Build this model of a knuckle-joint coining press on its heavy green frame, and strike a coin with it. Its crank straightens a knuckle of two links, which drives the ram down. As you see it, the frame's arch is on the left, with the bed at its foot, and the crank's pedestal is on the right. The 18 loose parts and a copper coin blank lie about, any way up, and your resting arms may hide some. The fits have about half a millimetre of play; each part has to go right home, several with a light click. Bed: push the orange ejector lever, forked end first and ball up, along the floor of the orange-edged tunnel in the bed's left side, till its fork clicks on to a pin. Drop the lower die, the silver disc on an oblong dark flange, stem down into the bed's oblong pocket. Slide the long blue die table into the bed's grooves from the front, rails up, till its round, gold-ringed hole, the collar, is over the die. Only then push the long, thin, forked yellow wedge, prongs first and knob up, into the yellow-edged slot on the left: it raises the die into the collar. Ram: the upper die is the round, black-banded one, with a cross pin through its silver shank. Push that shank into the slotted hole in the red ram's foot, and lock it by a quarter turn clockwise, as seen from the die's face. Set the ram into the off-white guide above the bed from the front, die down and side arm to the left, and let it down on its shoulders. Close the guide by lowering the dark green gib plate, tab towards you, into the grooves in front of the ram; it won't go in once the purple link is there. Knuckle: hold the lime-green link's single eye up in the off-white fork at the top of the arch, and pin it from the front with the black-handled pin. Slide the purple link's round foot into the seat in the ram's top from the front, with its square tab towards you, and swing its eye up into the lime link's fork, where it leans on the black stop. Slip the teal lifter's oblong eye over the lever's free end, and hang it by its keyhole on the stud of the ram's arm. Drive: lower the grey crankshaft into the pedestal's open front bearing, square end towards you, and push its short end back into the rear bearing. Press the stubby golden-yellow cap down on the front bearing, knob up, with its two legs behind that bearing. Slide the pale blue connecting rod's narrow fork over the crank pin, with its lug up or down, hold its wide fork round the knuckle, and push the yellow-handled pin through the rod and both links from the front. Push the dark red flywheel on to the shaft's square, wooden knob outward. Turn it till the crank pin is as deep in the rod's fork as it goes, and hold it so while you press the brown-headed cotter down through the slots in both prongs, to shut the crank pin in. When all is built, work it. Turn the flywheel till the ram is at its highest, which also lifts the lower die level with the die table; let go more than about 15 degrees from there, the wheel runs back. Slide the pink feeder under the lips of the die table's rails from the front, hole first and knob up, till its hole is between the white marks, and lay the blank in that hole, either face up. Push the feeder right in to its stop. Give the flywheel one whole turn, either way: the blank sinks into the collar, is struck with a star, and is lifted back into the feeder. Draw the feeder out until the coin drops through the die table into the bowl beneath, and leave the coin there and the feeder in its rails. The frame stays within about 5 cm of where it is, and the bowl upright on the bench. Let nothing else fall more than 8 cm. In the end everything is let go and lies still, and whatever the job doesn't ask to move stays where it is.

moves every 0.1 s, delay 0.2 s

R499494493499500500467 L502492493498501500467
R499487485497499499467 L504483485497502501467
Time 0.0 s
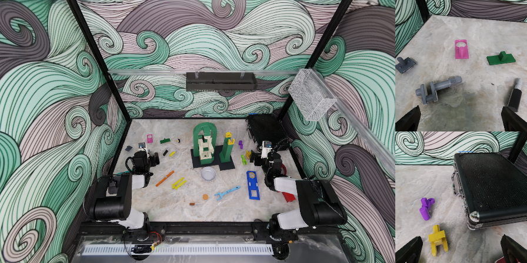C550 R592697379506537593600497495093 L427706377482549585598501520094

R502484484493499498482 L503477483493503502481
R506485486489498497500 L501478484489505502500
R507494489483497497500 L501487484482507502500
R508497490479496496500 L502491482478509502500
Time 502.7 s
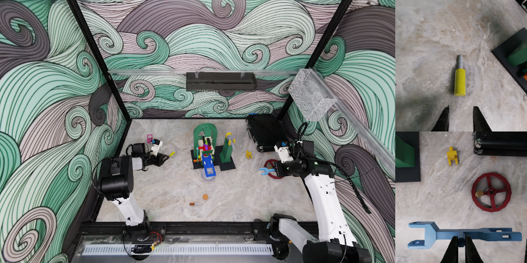C550 R596675341492588547599501514010 L454714379560558555579462453028

hold
hold
hold
hold
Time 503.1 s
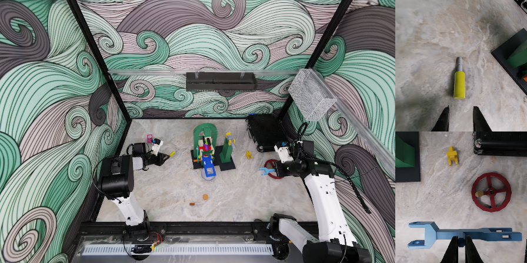C550 R595675341492588547599501514010 L455714379561557555579462452028

L503503502501500501500
L506507505502500502500
L508509508502500502500
L507510508502500503500
L503507507503499503500
L501504508503499502500
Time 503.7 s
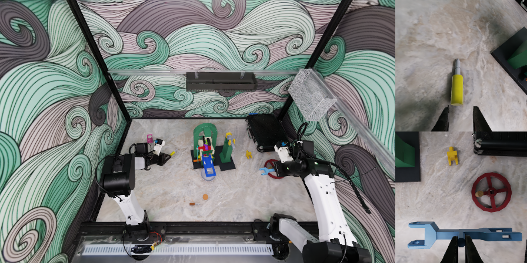C550 R595675341492588547599501514010 L458717381561558554579463451028

L501503508502498502500
L501504506
L502504506
L502503506
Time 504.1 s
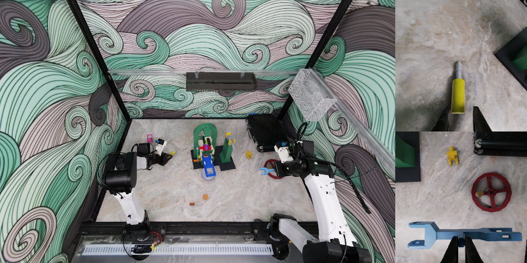C550 R595675341492588547599501514010 L459718382560558556580465450028

L501503505
L501503504
L499502503
L499501502
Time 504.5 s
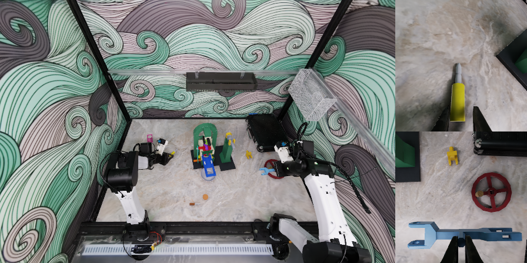C550 R595675341492588547599501514010 L460719384559558556580466450028

L498502501
L498502501
L498502500
L498502500
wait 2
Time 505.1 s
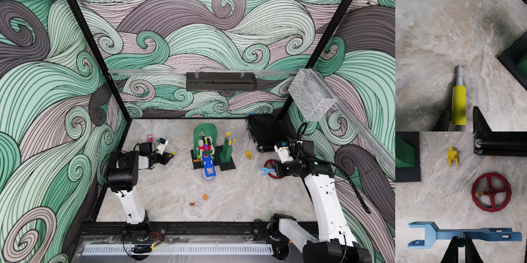C550 R595675341492588547599501514010 L460719384559558557580466451028

hold
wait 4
L500501499500500500473
L500501499500500500473
L500500499500500499486
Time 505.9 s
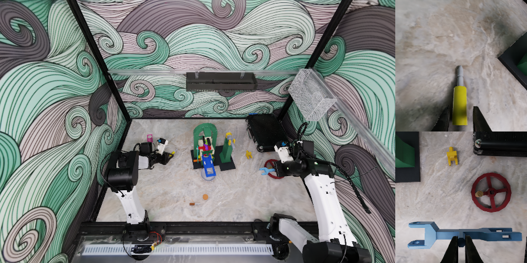C550 R596675341493588547599501514010 L460719384559558557581467451016

L500500499500501499486
L500500499500501499486
L501500499
L502500498
L502500498
L502500498
L502500498
L501500499
L501500499
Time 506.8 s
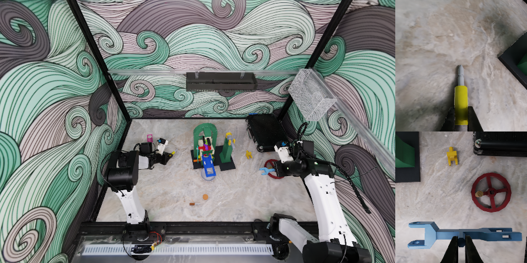C550 R596675341493588547599501514010 L460719384559557557580466450016

hold
hold
hold
R495487501502501504491 L500498499
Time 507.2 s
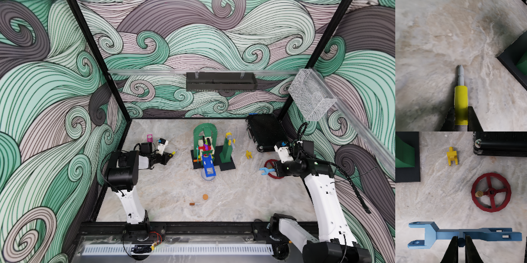C550 R596675341493588547599501514010 L460719384560557556580466450015

R491474503505501508491 L500496499
R480467510509501514491 L500492499
R471469514511500519491 L500488499
R474483509507500517491 L500488500
R473483513508499518491 L499473497500497502490
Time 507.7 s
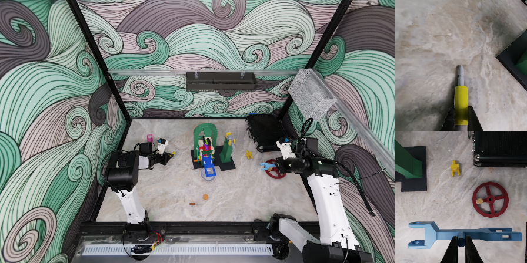C550 R592667344487583555599507513010 L460719384560557556579465450015

R471479518509499520491 L499459496500495503490
R474480517509499518491 L497457497501494503490
R469475521509498521491 L498459489500487504490
R465471524509497523491 L500467478496480504490
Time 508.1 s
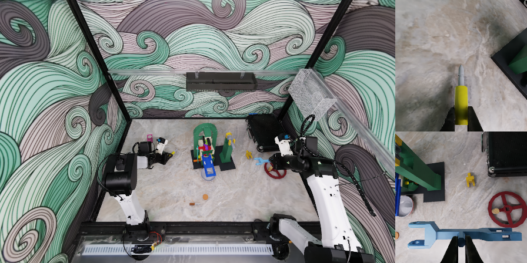C550 R585663348474576560597521515010 L460711382558558557581466452016

R460468528508496525491 L502473474496476503490
R460466529507496525491 L501476478497474502490
R465469526505496522491 L497483487499475502490
R465468526504496521491 L502482490500473498490
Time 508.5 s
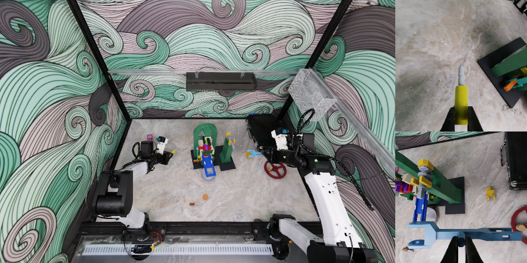C550 R575657354459566563590538519010 L464702374548561563588468464016

R463467527503496521491 L508476492503471496490
R463467526502496521491 L515468493506471492490
R465468525502496520491 L517463497509471489490
R469469521502496519491 L512465499509472487490
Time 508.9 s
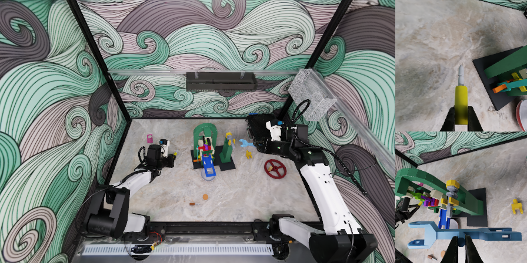C550 R565649362446556563581554522010 L471698368537561570592466481016

R470469519502496518491 L510467501510474486490
R470469518501495517491 L507469501510477485490
R469470518500495516491 L506469500511479485490
R467474518498494514491 L506469498511481485490
